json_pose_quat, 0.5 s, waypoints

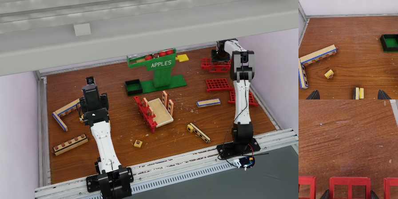R 565 -446 59, 47 -13 -87, -26 -96 0, 47. L 260 307 252, 86 -3 -51, -3 -100 2, 65. Camera -598 311 1164, 65 -19 -74, -27 -96 1
{"right": {"position": [0.565, -0.446, 0.059], "rotation": [0.036, 0.959, -0.128, 0.252], "gripper": 0.047}, "left": {"position": [0.260, 0.307, 0.252], "rotation": [0.015, 0.868, -0.008, 0.497], "gripper": 0.065}}

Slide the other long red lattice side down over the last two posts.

{"right": {"position": [0.566, -0.446, 0.068], "rotation": [0.037, 0.957, -0.128, 0.259], "gripper": 0.002}, "left": {"position": [0.260, 0.307, 0.253], "rotation": [0.016, 0.868, -0.008, 0.497], "gripper": 0.066}}
